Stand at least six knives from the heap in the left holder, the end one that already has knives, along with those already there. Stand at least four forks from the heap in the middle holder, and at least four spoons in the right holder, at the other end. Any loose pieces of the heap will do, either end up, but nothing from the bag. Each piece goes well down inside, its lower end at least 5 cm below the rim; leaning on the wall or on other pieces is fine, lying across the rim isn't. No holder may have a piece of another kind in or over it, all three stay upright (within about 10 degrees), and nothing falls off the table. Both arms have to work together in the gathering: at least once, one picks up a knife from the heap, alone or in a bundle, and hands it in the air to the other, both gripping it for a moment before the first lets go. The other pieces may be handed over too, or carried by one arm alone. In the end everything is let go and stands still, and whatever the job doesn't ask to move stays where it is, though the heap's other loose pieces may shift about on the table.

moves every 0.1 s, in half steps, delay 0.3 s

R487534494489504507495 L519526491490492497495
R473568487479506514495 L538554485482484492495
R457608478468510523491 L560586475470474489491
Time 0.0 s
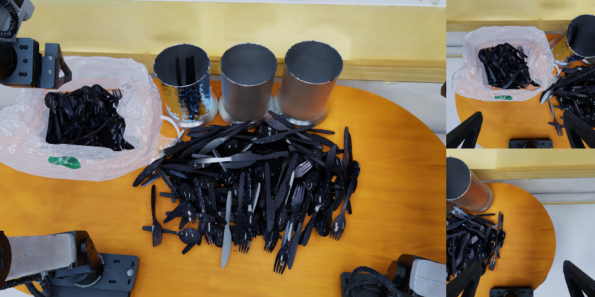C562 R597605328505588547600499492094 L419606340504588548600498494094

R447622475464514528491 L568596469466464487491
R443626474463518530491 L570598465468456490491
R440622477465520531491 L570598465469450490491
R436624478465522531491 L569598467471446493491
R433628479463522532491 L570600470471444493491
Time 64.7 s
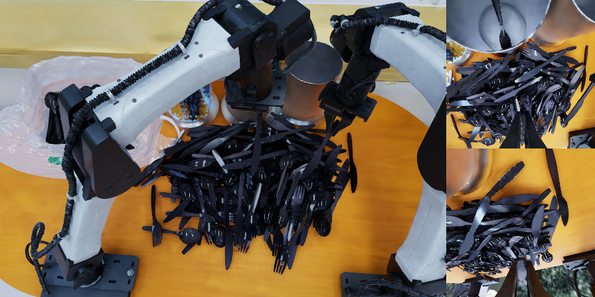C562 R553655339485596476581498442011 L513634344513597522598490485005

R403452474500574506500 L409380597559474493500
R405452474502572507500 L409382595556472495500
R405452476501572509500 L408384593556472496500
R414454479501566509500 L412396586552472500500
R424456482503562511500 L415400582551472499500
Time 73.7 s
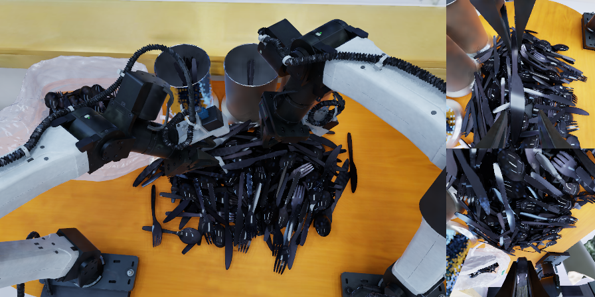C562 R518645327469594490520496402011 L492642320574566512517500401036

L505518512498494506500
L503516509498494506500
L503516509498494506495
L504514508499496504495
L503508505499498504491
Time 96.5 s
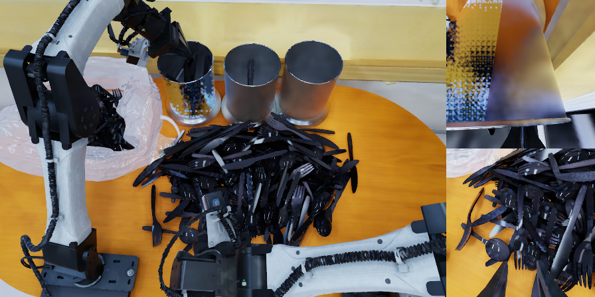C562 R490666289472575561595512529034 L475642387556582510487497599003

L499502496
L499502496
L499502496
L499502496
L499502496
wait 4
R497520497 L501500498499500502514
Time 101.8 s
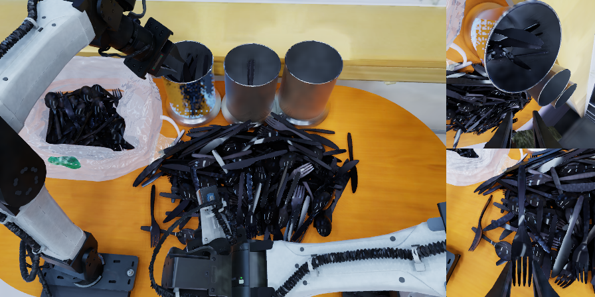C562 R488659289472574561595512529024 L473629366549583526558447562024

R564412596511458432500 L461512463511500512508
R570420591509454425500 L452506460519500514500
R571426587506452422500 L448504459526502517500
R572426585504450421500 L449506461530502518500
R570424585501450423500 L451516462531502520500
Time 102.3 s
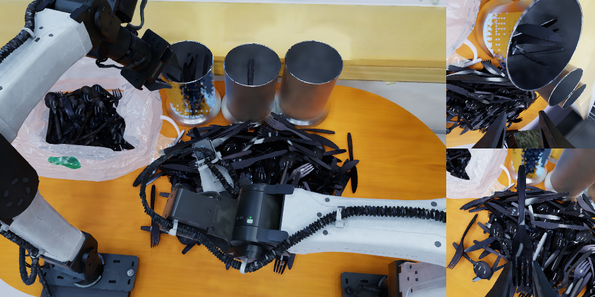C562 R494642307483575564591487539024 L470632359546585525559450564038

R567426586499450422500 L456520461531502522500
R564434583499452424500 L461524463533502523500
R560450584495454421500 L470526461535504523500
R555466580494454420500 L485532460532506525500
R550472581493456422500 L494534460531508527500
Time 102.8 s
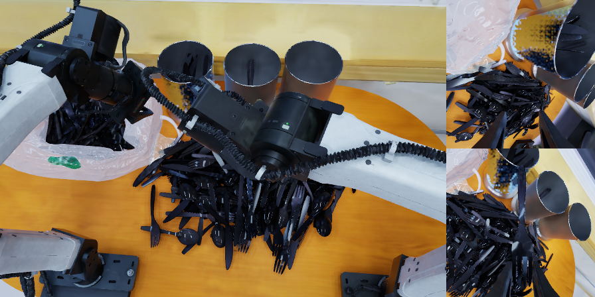C562 R507621327497574568569453555024 L461637346538586535563449558038

R549476578492458424500 L509534465527508527500
R545478577494460427500 L518536468523506526500
R539488577493460429500 L527530475522504524500
R535498576491460428500 L530526478520500523500
R525510575488462431500 L534518479518498522500
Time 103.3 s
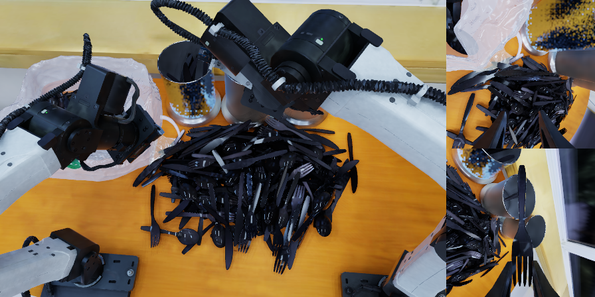C562 R518608343509572569533433566024 L461646331529585544575451544038

R517518572487462433500 L536512480519498521500
R508530568486464439500 L538514478516498522500
R502538561484464443500 L539520477515498526500
R494546559483466448500 L542518473517498526500
R488554557482466450500 L547510471519500527500
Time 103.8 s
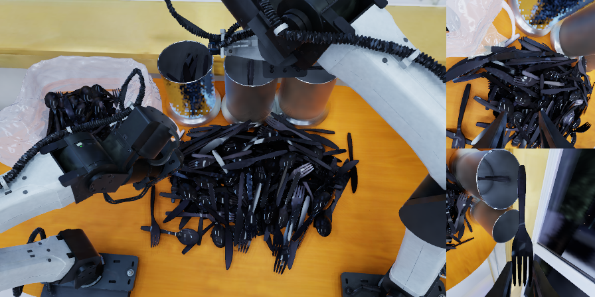C562 R524603356519569570493430571024 L471651321524585548585458532038

R481562555479468454500 L553498473519500525500
R477570552478468455500 L554494475521500526500
R472578548477466459500 L548498473520500529500
R472586542475466459500 L543502470520500531500
R466590542474466463500 L541506469521500534500
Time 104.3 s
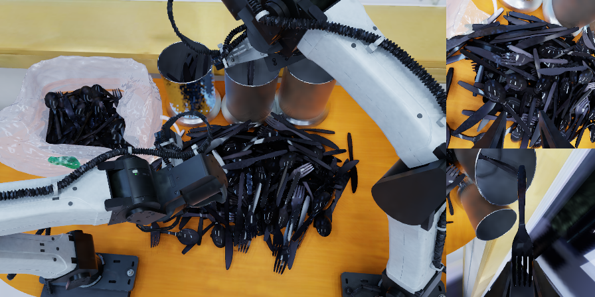C562 R523609364524569568460443572024 L484656310518584551593468520038

R460596542473466466500 L541508469521502534500
R459602537472464468500 L541512471522502536500
R459608531470462468500 L539516470522504536500
R457610529470462470500 L536518473522504536500
R452614531469462471500 L531518474523506534500
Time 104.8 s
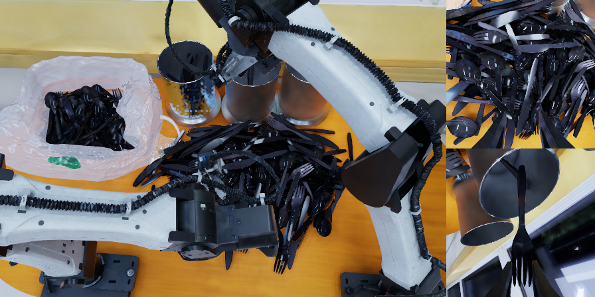C562 R518620370527571565436463567024 L499658300511582555597479512038

R453610529472464475500 L523516480523506532500
R457606522472464475500 L517514485523508532500
R469584511478474483500 L501508498521504527500
R476560509484482491500 L488502511518502524500
R482544505489488494500 L478498518514498521500
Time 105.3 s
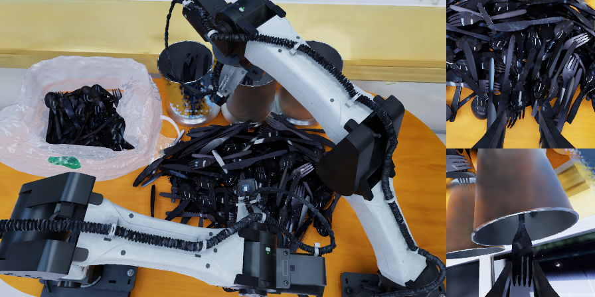C562 R513634374528575560419486557024 L511663290506580560599489504038

R484542505490492497500 L479496519515498519500
R484546505490494497500 L482498517514498517500
R486544506492496498500 L482498517513500519500
R488542505492496498500 L483500515512500516500
R493530502494498498500 L484500512508500513500
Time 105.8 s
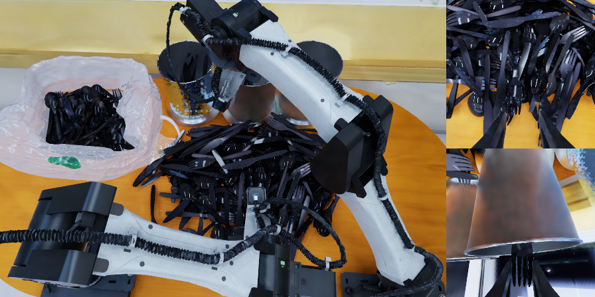C562 R511638375528576558414493551024 L513663289504578562600493503038

R495514503 L487498508505500510500
R497508501 L492498504
R497502501 L497500501
L498502499
hold
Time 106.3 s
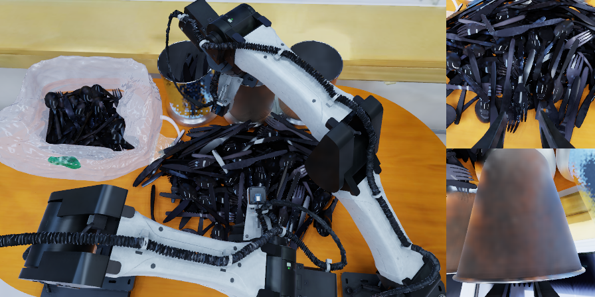C562 R510643375528578555413496550024 L511663291499575566600500503038

hold
hold
R499498502501500503514 L501522496499502504496
R501498503501500503512 L500542494498504506500
R500498500500500500507 L499556496498504508500
R501494496 L501562498498506506500
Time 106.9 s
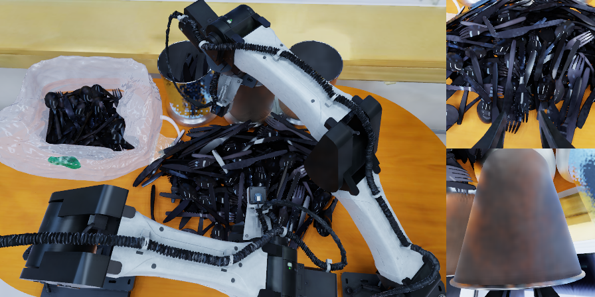C562 R510644375528578556413496550026 L511663291498574567600501503038

R511474491502508513500 L504558499497506501500
R521456488505518525500 L506550502496506499500
R532438479507528538500 L508538500497504497500
R541412477512538550500 L508530500497504497500
R553404471511548558500 L508522500497504497500
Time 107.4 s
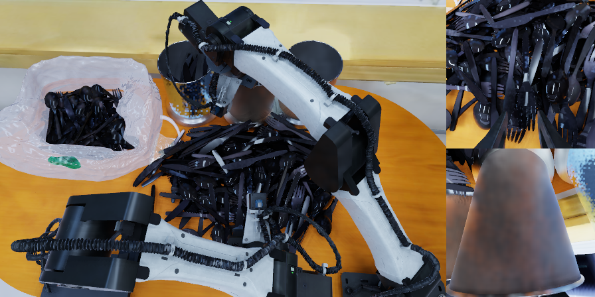C562 R510645375527579555414495550035 L509671291494574567600507502035

R556406467511554564500 L504518499
R561424458508558568500 L504514499
R563440453506562569500 L503514499
R564454451504564568495 L502512501496504499495
R564462451503566570495 L502510501498502499495
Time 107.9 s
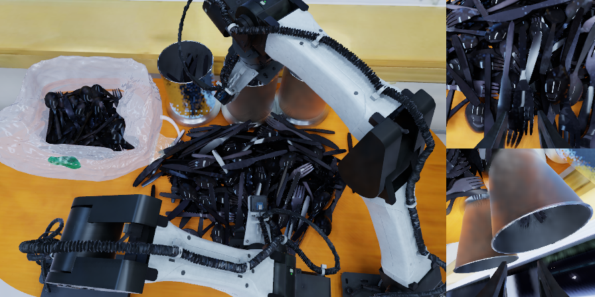C562 R519634370519584551431474568035 L510674291495574567600506501035

R564474449501566570491 L503506499498502499491
R565482447499566569493 L503502499498500499491
R565488447500568567495 L501502498498500499491
R564494444500568567500 L499502497498500499491
R562498444500568567500 L498502499498500499495
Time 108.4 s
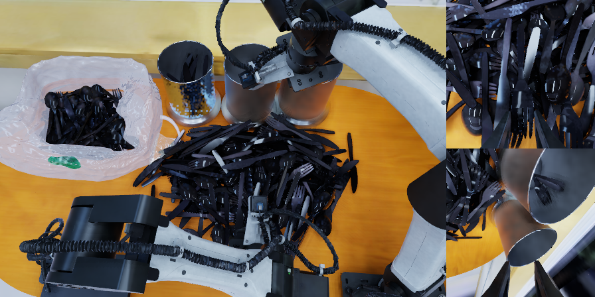C562 R535629359509589544474459588027 L510675291496574567600505500026

R560500443500566567500 L498500499498500499495
R557500445502566568500 L498490499498498499495
R555502444502566566500 L498480499498498499506
R553504443503566564500 L499450497
R551506445505566564500 L499420497
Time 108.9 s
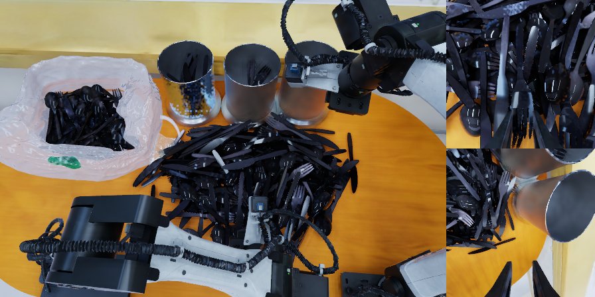C562 R552632346496592539526464589024 L511676291497574567600505499024

R549508444506566563500 L499390497
R548508446506564561500 L498368499
R540506454508558555500 L494390500
R533506460509552551500 L485424502
R510498480509534537500 L480456502
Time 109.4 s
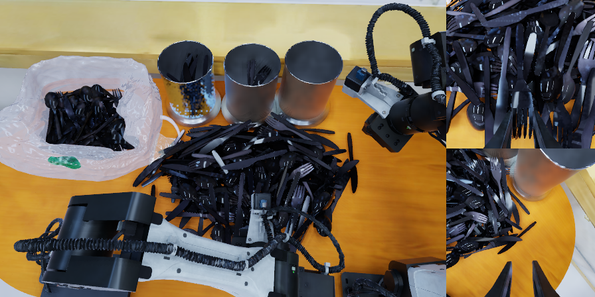C562 R568637332484590541572482567024 L512669291496575566600505499024

R495490496509518526500 L483466501
R486484510510506516500 L487468500
R486486510509502511500 L492468500
R489488509510502509500 L494468500
R491490508508502509500 L498474499
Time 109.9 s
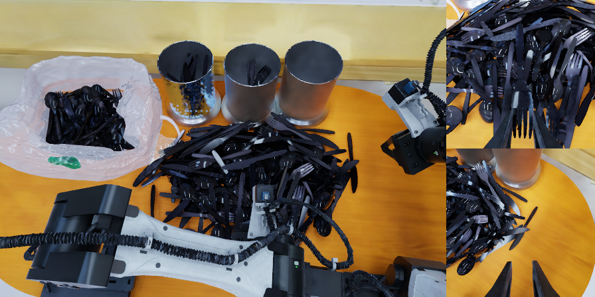C562 R576640324479586547589498545024 L511662291496575566600506499024

R492492506506500506500 L500484500
R495492503505500504500
R497496501
L502504501
L503504499
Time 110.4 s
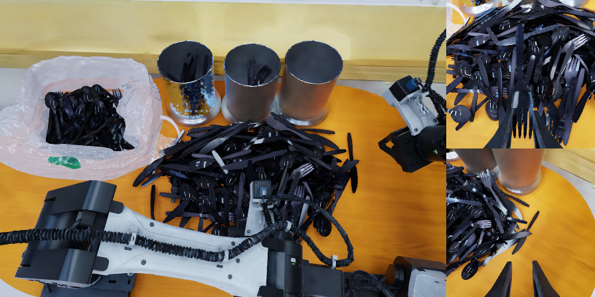C562 R574639325476583550590500544024 L510657291496575566600505499024

L503504499
L503504499
L502504501
L502504501
L502504501
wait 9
L501482517500510515500
L499460537498520527500
L494438559498532541500
L480428571496542553500
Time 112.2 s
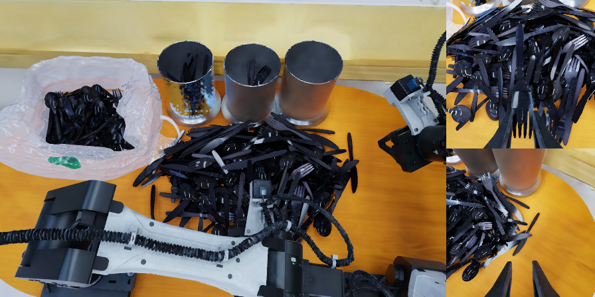C562 R574638325475582551590500544024 L511657291496575566600505500024

L473424573496550560500
L471420573494556559500
L470418568495556555500
L471416564495556551500
L473418559494554544500
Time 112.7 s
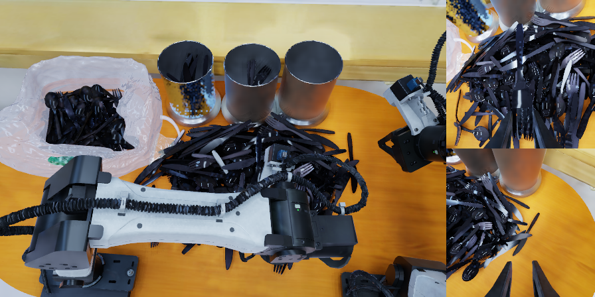C562 R574638325475582551590500544024 L512647304492576565596523485024

L477422554496552541500
L479428548497550537500
L480432544498546533500
L483434541497544530500
L483432541497542529500
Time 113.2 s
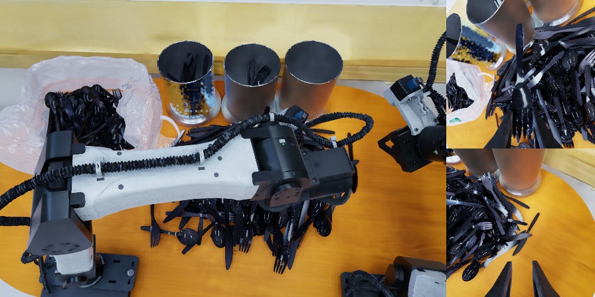C562 R574638325475582551590500544024 L509636318489576565580545460024

L484432539497542529500
L484438537497542529500
L485442535497542529500
L487446534497542530500
R484516497496498501500 L489446534497544530500
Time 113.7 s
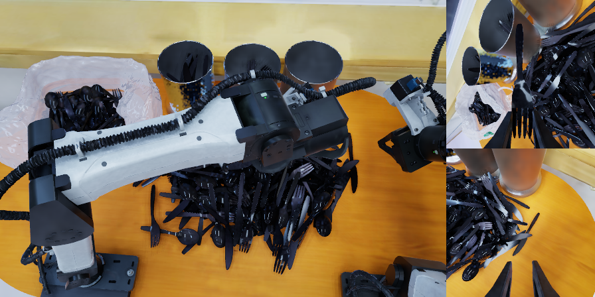C562 R574638325475582551590500544024 L507627328490575566561557444024

R466532494491496501500 L491450537496544532500
R447554490487494502500 L492458537496544534500
R436562490487496502500 L492464537497544537500
R432566491487498502500 L496474539496546541500
R430562495489500501500 L498480541495546542500
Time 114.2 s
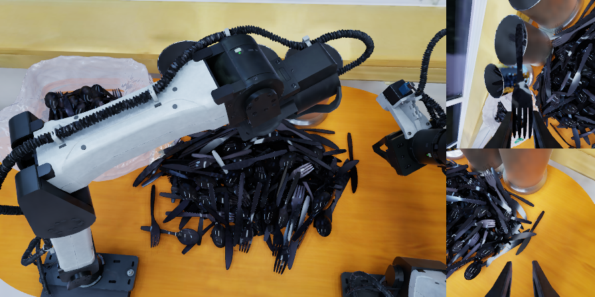C562 R571642324473584547588502547024 L505616337493574567539564434024

R426554496493500502500 L499480544495546542500
R420546496495500503500 L497480543495546542500
R414532494499498504500 L494480544497546543500
R409522495503498503500 L494482546497546543500
R406510493507496504500 L493486550499544544500
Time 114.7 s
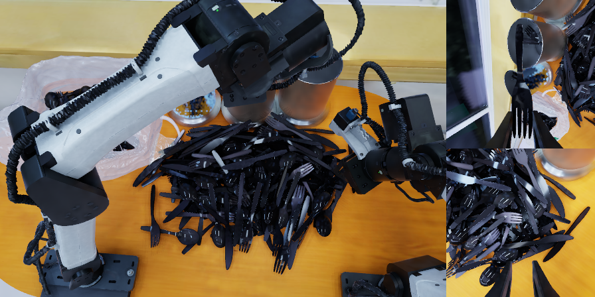C562 R554656318468589533583509555024 L502609346493572569510569428024

R402504490511496506500 L493490555499544544500
R403496488513498506500 L497502556498542546500
R402492486515498507500 L503508558498542546500
R402490484518500508500 L515522553496542545500
R402486486522500511500 L522532549495542542500
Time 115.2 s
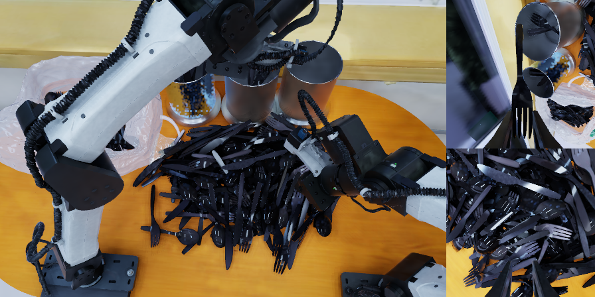C562 R534661311464589528575510565024 L498604356491570571478568430024

R400482485525500514500 L532538544494542538500
R398480485526502517500 L540542540493542536500
R398482483526504517500 L545548537490540531500
R397484482528504519500 L549552532489540528500
R405484489526506519500 L548558528487540527500
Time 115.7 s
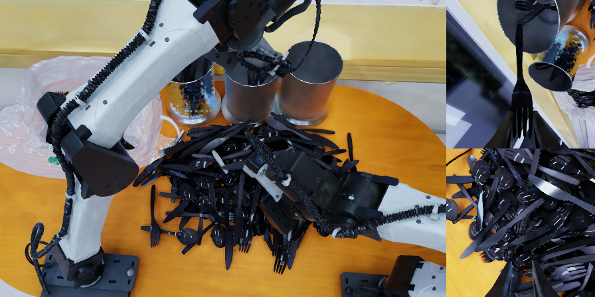C562 R515662302458586530567506574024 L497609365485571569446553434024

R409482495525508520500 L547560525485542527500
R434474509521510519500 L549564524484542524500
R452466519517512520500 L550568522482542524500
R465460525513512519500 L549574517481542521500
R472464523510510516500 L548580515479542521500
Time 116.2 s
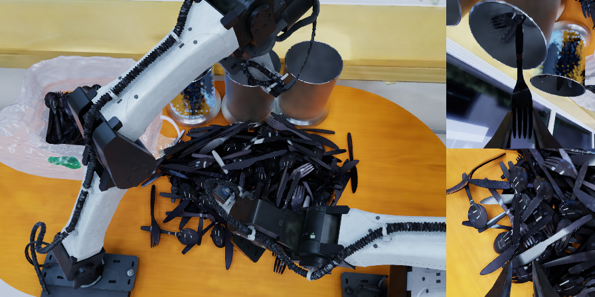C562 R501667293455582536562500579024 L501620368484575564424532443024

R475470519507508511500 L544580512479538521500
R478470516507506511500 L541584509479536519500
R479474514505506510500 L533562508486526512500
R487484508505504506500 L524536503490520505500
R494494505 L520520504496514501500
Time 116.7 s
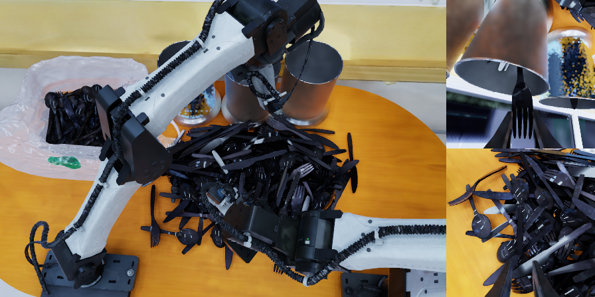C562 R498665294452578541564499577024 L507633370484580557410513457024

L519516506496510499500
L517516505498508499500
L517516505498506499500
L513514504
L511510504
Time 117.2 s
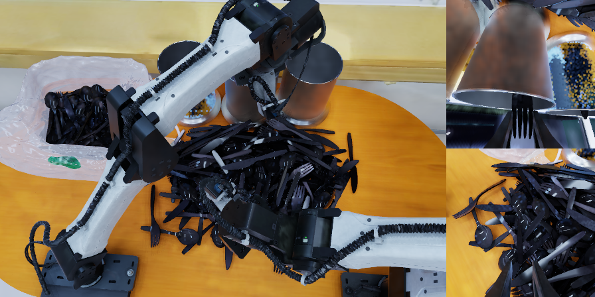C562 R496662296450575544566500575024 L509637370485582555407507464024

L508502502
L506498502
L504496501
hold
hold
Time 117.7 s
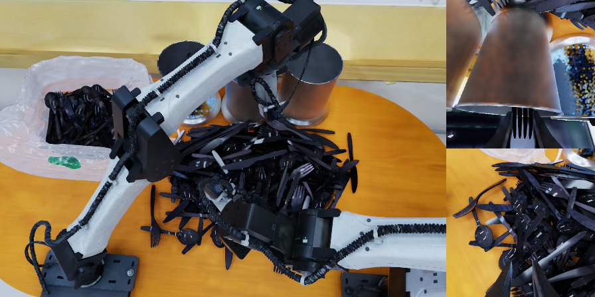C562 R496662296450575544566500575024 L510640371486583554406506466024

hold
hold
R495522503 L499500497500500500514
R488542505497498501500 L498500499500500500512
R485556508 L498498499500500500507
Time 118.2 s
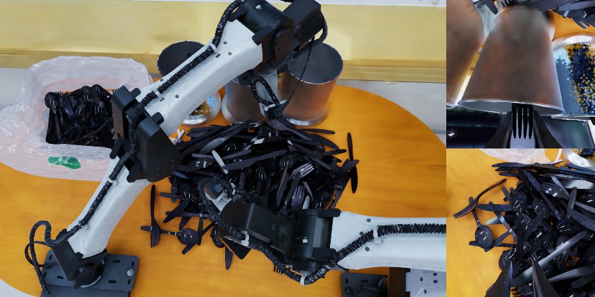C562 R495662296450575544566500575024 L510639371486583554406507466024

R487560508
R492556504 L490488493499490489500
R499550504 L481474488498478479500
R503538503 L471458480498464466500
R506530502 L461426477502454454500
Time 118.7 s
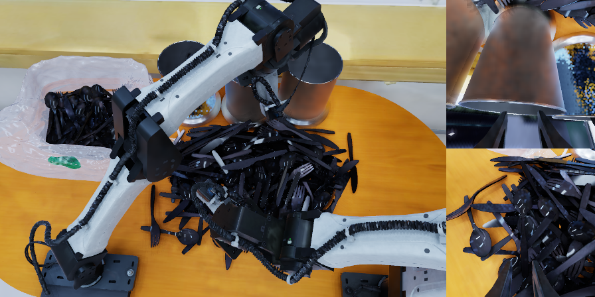C562 R492669297451575544566500575024 L511640371487583554406507466035

R510522501 L450424465499446449500
R513520498 L447426460498440447500
R518520497497496497500 L443440455495436444495
R518520497495496496500 L442452450493432443495
R520522496495496494495 L439462447493430443491
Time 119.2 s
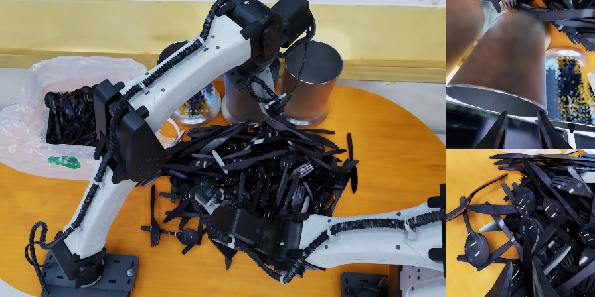C562 R490672298449573544566501575024 L505638368488586549417519447035

R516516497497498495495 L445462449493426441494
R508508496499498497491 L445466447494426439500
R503502497498498499491 L448470446494426439500
R501500498500498500492 L447474443494426439500
R500500500500500500494 L450474446496426440500
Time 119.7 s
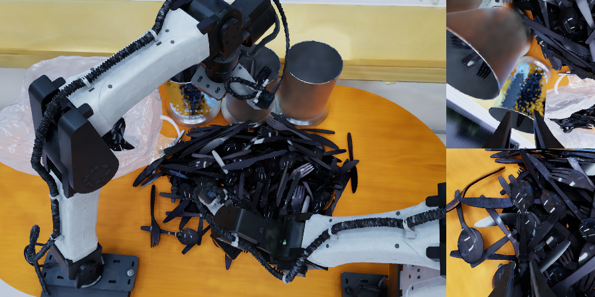C562 R492675298450575543566501575018 L492636358493592538451530418026

R500498500500500500495 L454476448496426440500
R500498500500500500495 L455478448496426440500
R500488500500500500495 L462478454497432442500
R500478500500500500506 L467480458498436447500
R500448500 L486476477501456458500
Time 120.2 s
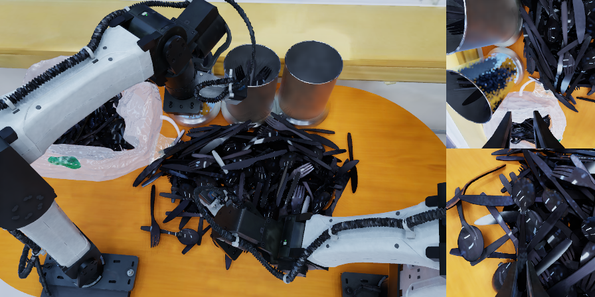C562 R492675297449575542565501576011 L478637347503595531499531405026

R500420500 L501476490503472471500
R497392503 L510478501505484478500
R495382503 L508480500505490485500
R504420499 L506482500504492487500
R516464497499500491500 L505480497504494489500
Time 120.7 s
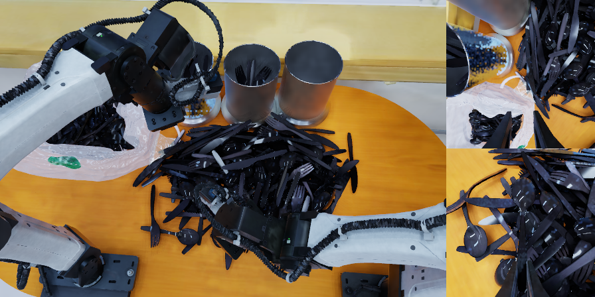C562 R492669297449575542565501576011 L472636340513594531532526409026

R520494496497500489500 L503482499504496489500
R516498497497502491500 L501484498504498493500
R509492499 L500492500
R506488500
R502484501
